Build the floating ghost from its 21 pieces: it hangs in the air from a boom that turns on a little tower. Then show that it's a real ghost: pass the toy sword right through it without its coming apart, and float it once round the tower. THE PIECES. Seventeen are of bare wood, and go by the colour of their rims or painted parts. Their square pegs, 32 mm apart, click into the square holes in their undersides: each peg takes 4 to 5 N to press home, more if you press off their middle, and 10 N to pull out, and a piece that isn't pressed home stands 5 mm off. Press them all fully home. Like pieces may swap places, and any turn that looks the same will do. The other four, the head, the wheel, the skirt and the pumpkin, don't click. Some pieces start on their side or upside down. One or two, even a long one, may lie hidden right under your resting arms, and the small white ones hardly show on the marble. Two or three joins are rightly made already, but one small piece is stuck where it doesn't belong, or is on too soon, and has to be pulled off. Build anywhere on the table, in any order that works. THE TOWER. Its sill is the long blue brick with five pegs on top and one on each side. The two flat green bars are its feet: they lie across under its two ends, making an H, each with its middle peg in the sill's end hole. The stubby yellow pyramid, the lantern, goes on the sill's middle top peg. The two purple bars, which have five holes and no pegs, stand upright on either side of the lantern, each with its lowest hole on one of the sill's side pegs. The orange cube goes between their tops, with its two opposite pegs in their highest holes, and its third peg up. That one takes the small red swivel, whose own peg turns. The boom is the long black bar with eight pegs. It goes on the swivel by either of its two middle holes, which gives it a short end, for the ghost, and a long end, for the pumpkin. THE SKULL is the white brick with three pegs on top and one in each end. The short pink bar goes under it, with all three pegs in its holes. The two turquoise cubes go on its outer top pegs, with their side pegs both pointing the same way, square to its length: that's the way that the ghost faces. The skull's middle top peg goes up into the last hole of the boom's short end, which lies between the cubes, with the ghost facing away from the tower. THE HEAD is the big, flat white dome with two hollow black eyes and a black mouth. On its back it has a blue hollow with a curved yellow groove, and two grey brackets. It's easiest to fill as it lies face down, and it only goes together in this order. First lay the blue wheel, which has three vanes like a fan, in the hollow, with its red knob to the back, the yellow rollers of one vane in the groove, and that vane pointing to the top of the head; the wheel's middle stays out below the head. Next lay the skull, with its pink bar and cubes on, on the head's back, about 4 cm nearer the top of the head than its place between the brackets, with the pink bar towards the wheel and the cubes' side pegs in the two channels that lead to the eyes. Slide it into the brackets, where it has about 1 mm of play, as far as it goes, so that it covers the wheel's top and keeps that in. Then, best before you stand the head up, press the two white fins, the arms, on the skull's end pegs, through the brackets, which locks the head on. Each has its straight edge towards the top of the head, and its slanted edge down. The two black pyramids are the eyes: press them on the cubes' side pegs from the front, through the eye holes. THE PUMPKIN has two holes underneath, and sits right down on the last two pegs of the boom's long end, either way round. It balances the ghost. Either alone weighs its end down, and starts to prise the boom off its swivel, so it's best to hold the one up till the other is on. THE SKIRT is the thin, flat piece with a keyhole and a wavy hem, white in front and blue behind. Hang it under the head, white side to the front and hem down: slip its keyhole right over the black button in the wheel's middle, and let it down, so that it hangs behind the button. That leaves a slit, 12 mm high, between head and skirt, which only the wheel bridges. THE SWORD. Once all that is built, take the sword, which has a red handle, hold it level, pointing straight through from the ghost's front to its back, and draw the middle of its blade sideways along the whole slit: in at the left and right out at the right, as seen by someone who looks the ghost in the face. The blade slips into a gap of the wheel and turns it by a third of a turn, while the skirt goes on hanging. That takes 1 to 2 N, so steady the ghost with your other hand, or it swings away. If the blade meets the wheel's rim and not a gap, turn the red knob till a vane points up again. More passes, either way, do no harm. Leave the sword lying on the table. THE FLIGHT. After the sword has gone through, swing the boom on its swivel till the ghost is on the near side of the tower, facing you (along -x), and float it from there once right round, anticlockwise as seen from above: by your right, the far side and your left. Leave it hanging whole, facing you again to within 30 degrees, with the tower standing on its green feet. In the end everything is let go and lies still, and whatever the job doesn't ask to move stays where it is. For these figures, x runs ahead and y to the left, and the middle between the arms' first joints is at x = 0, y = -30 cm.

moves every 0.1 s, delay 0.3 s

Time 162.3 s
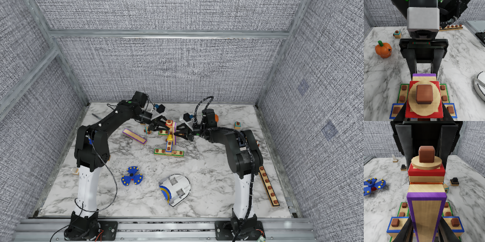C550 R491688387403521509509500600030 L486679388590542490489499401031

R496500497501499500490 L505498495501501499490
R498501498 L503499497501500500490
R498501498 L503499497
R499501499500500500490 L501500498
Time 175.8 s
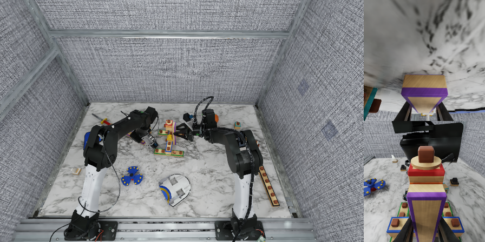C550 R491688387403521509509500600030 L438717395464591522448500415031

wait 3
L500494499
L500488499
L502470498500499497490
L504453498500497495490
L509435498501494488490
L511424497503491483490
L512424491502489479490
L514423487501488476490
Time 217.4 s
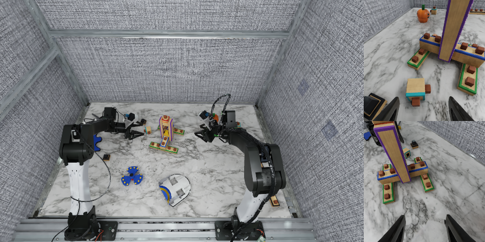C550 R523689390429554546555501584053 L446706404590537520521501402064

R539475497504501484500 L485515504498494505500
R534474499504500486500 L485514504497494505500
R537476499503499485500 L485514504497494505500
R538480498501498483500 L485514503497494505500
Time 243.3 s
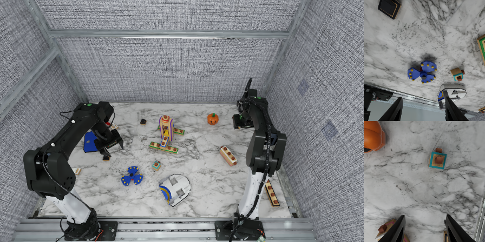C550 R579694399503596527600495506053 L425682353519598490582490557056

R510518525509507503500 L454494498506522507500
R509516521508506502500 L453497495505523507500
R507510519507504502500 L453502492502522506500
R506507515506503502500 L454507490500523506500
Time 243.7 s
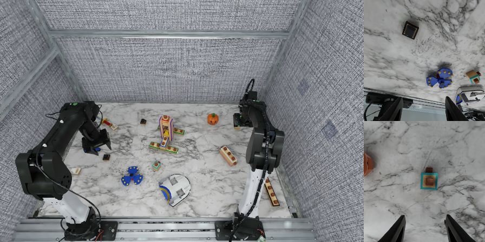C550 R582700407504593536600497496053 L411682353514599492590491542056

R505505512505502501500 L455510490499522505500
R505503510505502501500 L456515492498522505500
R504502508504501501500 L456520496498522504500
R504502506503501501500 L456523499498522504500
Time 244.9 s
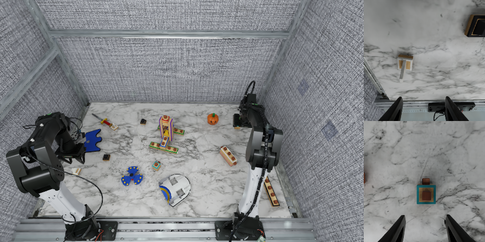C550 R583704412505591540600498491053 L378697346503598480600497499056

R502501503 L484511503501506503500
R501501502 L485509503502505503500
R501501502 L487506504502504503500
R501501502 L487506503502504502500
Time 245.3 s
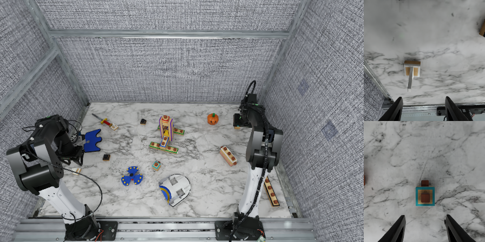C550 R584704412505591542600498491053 L374701346501598479600497492056

R501501502 L488506503501504502500
R501501502 L488507502501503502500
R501501502 L489505502501503502500
L491503502502502503500
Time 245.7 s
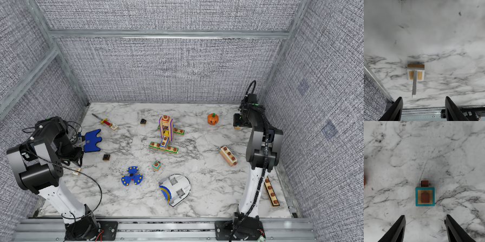C550 R584704412505591542600499491053 L372704346500598479599497489056

L492501503502502503500
L493500503502501503500
L493498503502501502500
L493498503502501502500
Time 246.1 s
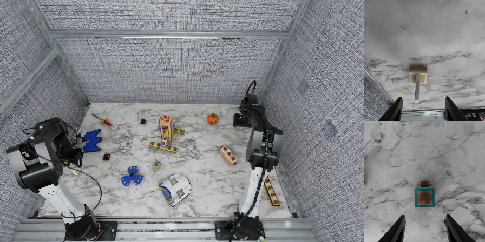C550 R584705413505591542600499491053 L371705346500598479599497488056

L493498503502501502500
L493498503502501502500
L493498503502501502500
L493498503502501502500
L494498503
L495498503
L497498502
L498498502
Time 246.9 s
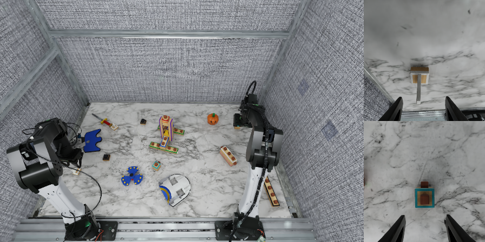C550 R584705413505591542600499491053 L371706346500598479599498488056

L498498502
L499498501
L499498501
L499498501
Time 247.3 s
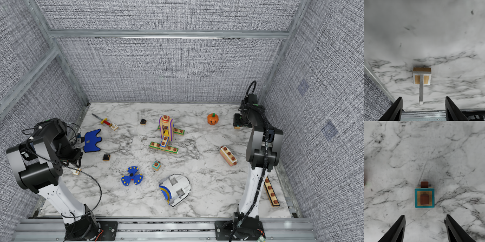C550 R584705413505591542600499491053 L370706346499598480599499487056

L499498501
L499498501
L499498501
L499498501
L499498501
L499498501
L500498501
L500498501
R499504503 L500498502
R499509506 L500498501
R498516509500499500500 L500498501
R498517511 L500498502
R497513512 L500498502
R498504511 L500498501
R498500512 L500498501
R498499511 L500498501
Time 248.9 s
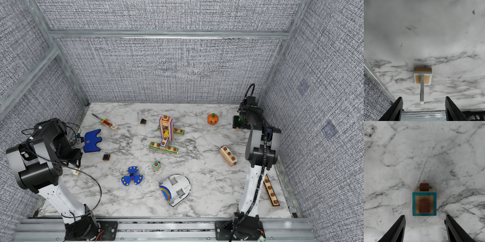C550 R584711414504592540600500490053 L370706346499598480599499487056

R498502511 L500498501
R499505509 L500498501
R499504508 L500498501
R498503508 L500498501
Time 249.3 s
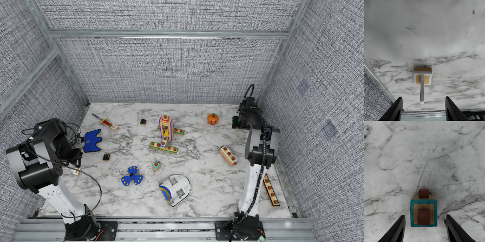C550 R585713415504591541600499490053 L370706346499598480599499487056

R498501509 L500498501
R498499509 L500498501
R498497507 L500498501
R498497505 L500498501
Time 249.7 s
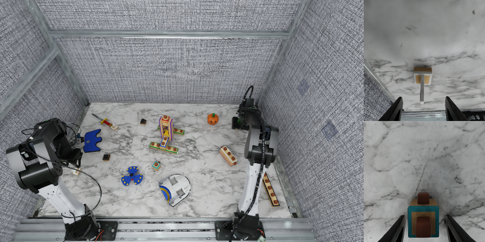C550 R585716416504591540600499490053 L370706346499598480599499487056

R498496505 L500498501
R498496505
R498496505
R498496505
R498496504
R497497504
R497497504
R498497504
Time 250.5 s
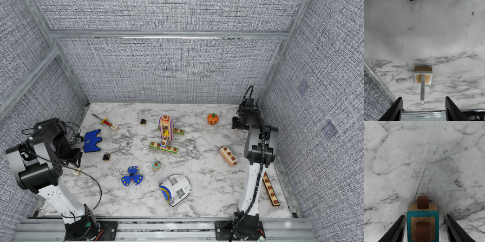C550 R585716417504591541600499490053 L370705347498598480599499487056

R498497504
R498497504
R497497504
R497497504
R498497504
R498497504
R498497504
R497497504
R497497504
R498497504
R498498503
R498498503
R497498503
R497498503
R497498503500499500460
R498498503500499500460
R498498502500499500466
R497500500499499500470
R497500499499499500470
R497500499499499500470
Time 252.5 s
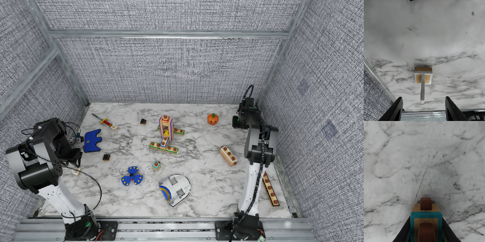C550 R585716418505591542600499490031 L370705347498598480599499487056

R497500499
R497500499
R497500499
R497500499
R497500500
R498500500
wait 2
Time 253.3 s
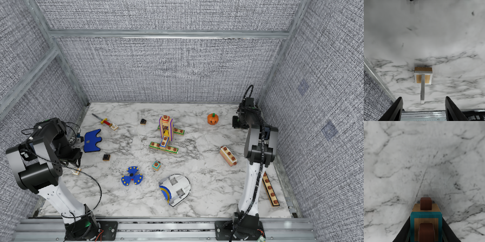C550 R585716418504591542600499491031 L370705347498598480599499487056

hold
R500494499
R500487499
R497476493499504501490
R493467487498508501490
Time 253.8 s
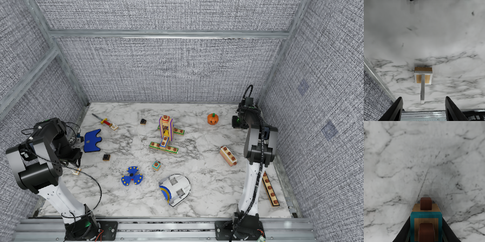C550 R585716418504591541600499491031 L370705347498598480599499487056

R487464475497515502490
R483457468497520502490
R487457472500518501490
R487464467499521501490
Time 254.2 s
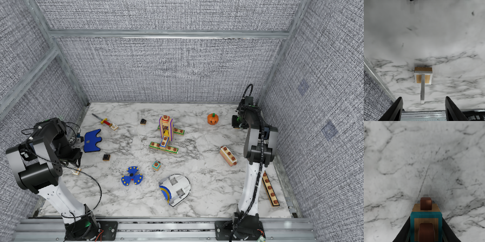C550 R583714416504593537599501488031 L370705347498598480599499487056

R489474461497524500490
R492483463496521500490
R490482461497523499490
R488479460498525498490
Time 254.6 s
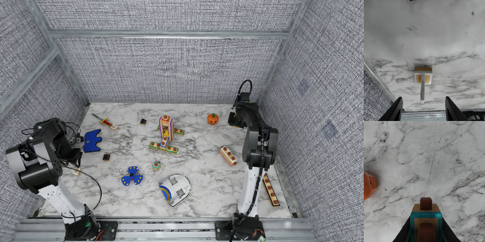C550 R576704410507593535596503472031 L370705347498598480599499487056

R492480464499522498490
R491480463500523497490
R491482460501525496490
R495486463500522496490
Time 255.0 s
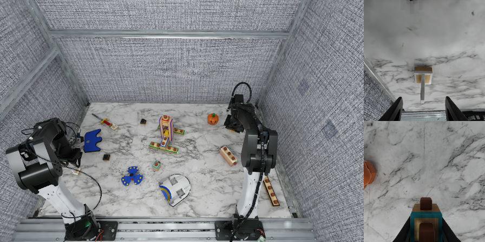C550 R570701400513595528589502454030 L370705347498598480599499487056

R492486461501523495490
R492487460503525495490
R496489462502523494490
R496490464503521494490
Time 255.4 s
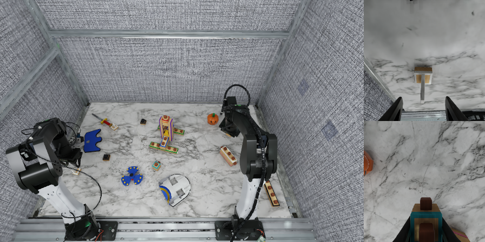C550 R565698391519595525579500439030 L370705347498598480599499487056

R500491469504520494490
R501494469504519494490
R502493473504516494490
R504495478504513494490
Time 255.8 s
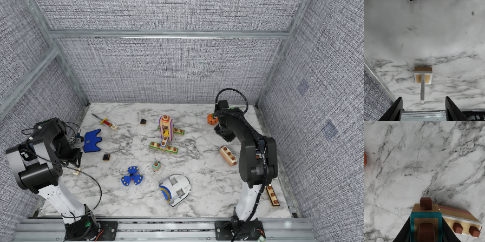C550 R559697383525594522567500426030 L370705347498598480599499487056

R507498481503511494490
R508499483502509494490
R507499485502508494490
R507497487503506495490
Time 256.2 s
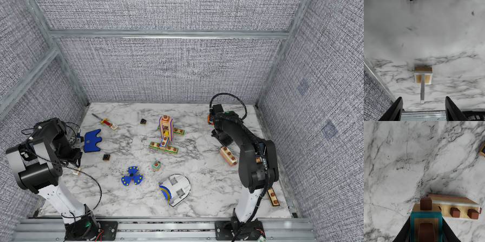C550 R556697377529593521557500418030 L370705347498598480599499487056

R508499489503505495490
R510500491503504495490
R510498494503503495490
R509496494503502495490
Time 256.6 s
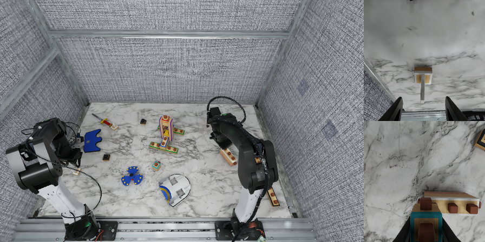C550 R555699374532593519553499415030 L370705347498598480599499487056

R509494494502502496490
R509494494502502496490
R509494493502502496490
R509494493502502496490
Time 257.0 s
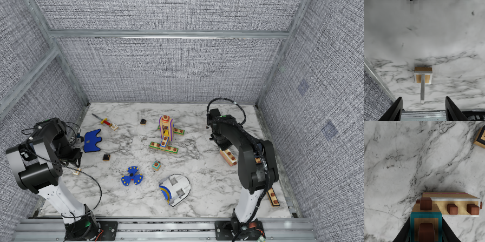C550 R556700374532593519552500414030 L370705347498598480599499487056

R509494493502502496490
R509494493502502496490
R509494493502502495490
R508494495501501496490
R505495497501501497490
R504497497
R504498497
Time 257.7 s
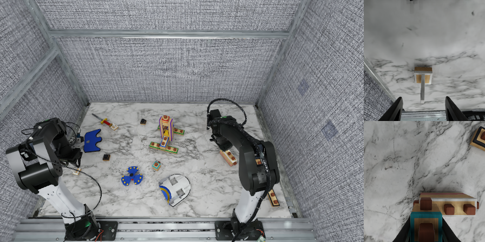C550 R557700373534592520551500414030 L370705347498598480599499487056

R503498497
R504498497
R503498498
R503498497
R503498497
R503498497
R503498497
R503498497
R503498497
R502499498
R501499499
hold
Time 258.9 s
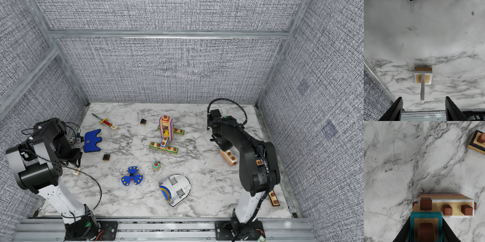C550 R557699373535591521550500414030 L370705347498598480599499487056

hold
R500503499
R499505499498499500490
R499507498
R499509498497499501490
R499509498497499501490
R499507499
R499507499
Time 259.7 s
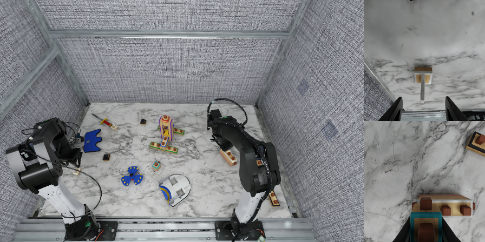C550 R558699372536591521550500413030 L370705347498598480599499487056

R499507499
R499506500
R498506500
R498506500
R498506500
R499506500
R499506500
R498506500
R498506500
R498506500
R498506500
R499506500
R499506500
R498506500
R498506500
R498506500
R499506500
R498506500
R498506500
R498506500
R499506500
R499506500
R498505500
R498505500
R498505500
R499507499
R499508499497500500490
R499509499497500501490
R498509500497500501490
R499505501
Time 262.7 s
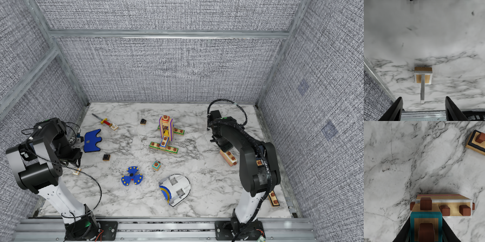C550 R558700372536591520550499414031 L370705347498598480599499487056

R499501501500500501490
hold
hold
hold
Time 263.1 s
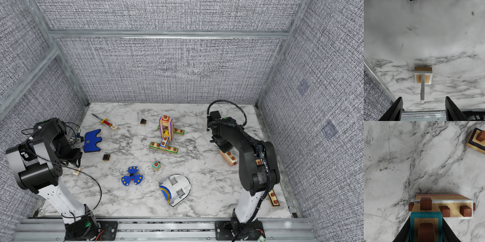C550 R558701372536591519550498414031 L370705347498598480599499487056

hold
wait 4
R500503500499500500490
R500505499
R500505499
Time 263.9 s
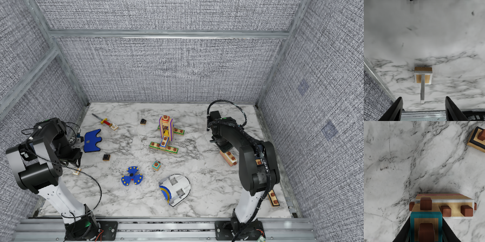C550 R557701372535592519551499414031 L370705347498598480599499487056

R499506500498500500490
R500506499
R500507499
R500507499
R500508499
R500508499
R500507499
R500507498497500500490
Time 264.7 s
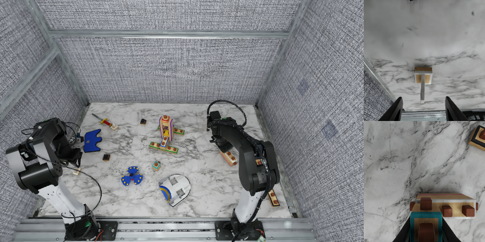C550 R557702372535592519551499414031 L370705347498598480599499487056

R501507498497500500490
R500507498497500500490
R500507498497500500490
R500507498497500500490
R500507498497500500490
R500507498497500500490
R500507498
R500507498
R500501499
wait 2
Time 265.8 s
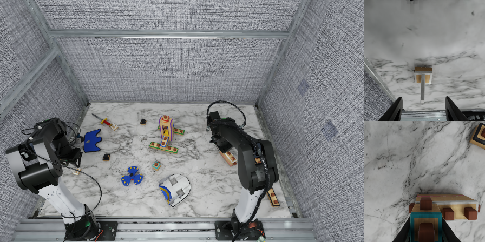C550 R557703372535592518551497414031 L370705347498598480599499487056

R499504498501499499490
R498507498503499498490
R497512494500499499490
R497514490497499500490
R498513489496500501490
R497517486494500502490
R496520483492500503490
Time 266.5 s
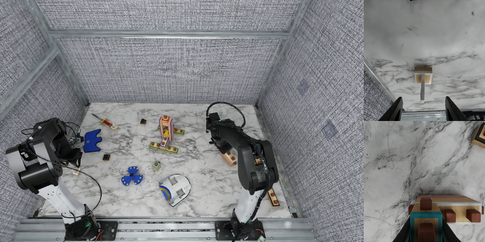C550 R557704372536591519551498414031 L370705347498598480599499487056

R496522482490500503490
R496523481490500503490
R496525480489499503490
R495527478488499504490
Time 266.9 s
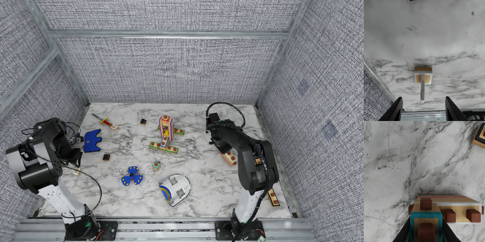C550 R557704372536591520551499414031 L370705347498598480599499487056

R494529476487499504490
R493531474486499505490
R494531475486499505490
R494531475486499505490
R493531475486499505490
R493531475486499505490
R493531475486499505490
R493531475486499505490
R493531475486499505490
R493531475486499505490
R493531475486499505490
R494527478488499504490
R495523481490499504490 L500500501
R497515488493500502490
R499508495497500501490 L501500501
R499505497498500501515
R500502499499500500515
R499503498499500501513
hold
R501496499
R500496499
R497487497
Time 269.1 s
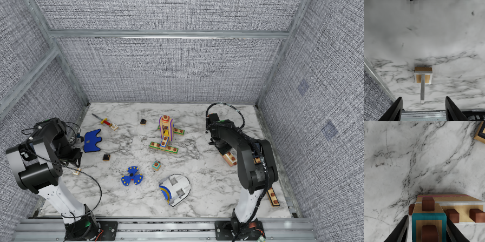C550 R556706372535592519551498414044 L370705347498598480599499487056

R494479495
R485468493501499500500
R477458491502498500500
R478459492503498501500
R474462490503498502509
R470466489503497502509
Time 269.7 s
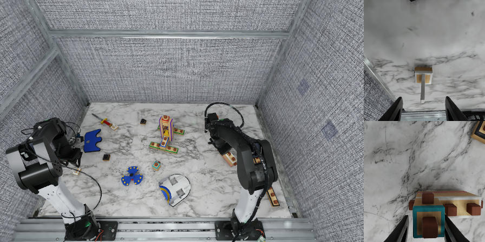C550 R554703370535592517552496415044 L370705347498598480599499487056

R464469488502496503505
R459472487502495503500
R460475487502495503500
R461479486501495503500
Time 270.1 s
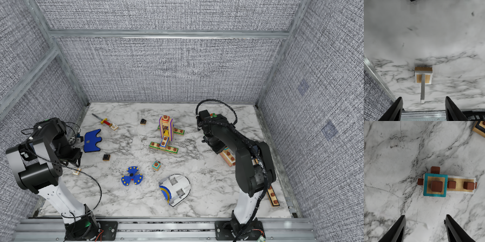C550 R544696368532593518557496418053 L370705347498598480599499487056

R473485489501498502500
R472489490500498502500
R469492490500497502500
R462492490500495502500
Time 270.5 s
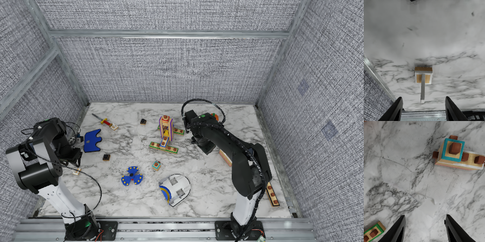C550 R530691365527594522565499424053 L370705347498598480599499487056

R469492491500496502500
R470493492500497502500
R468495491500497502500
R462496490500496502500
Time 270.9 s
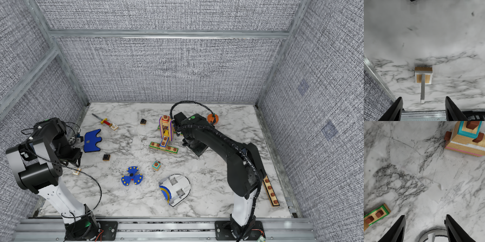C550 R519690362524595522570499428053 L370705347498598480599499487056

R469496491500496502500
R470497491499497502500
R469499491499497502500
R462500491499496502500
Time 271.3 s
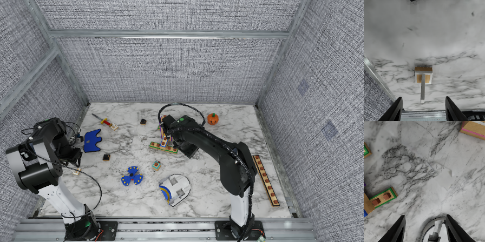C550 R508691359520596522574500433053 L370705347498598480599499487056

R470500491500496502500
R470501490500496502500
R470502491500496502500
R462504493500495502500
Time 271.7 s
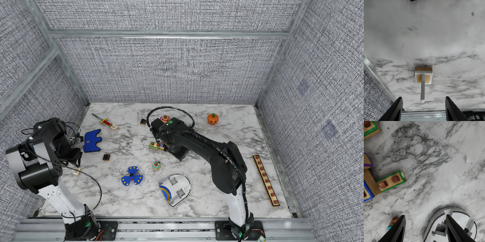C550 R497693356517596520578499437053 L370705347498598480599499487056

R470502493500496502500
R471504491499496502500
R474504492499497502500
R471504494500497502500
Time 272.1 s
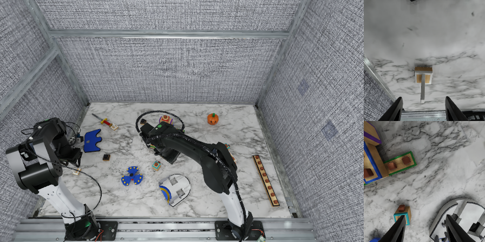C550 R486696354514597520582500442053 L370705347498598480599499487056

R477503494
R481502494500498501500
R486501496
R487500497501499501500
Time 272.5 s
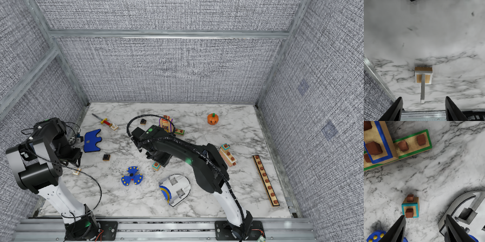C550 R477700351512598518585500447053 L370705347498598480599499487056

R489500497
R489499497501499500500
R490498498
R491498498501500501500
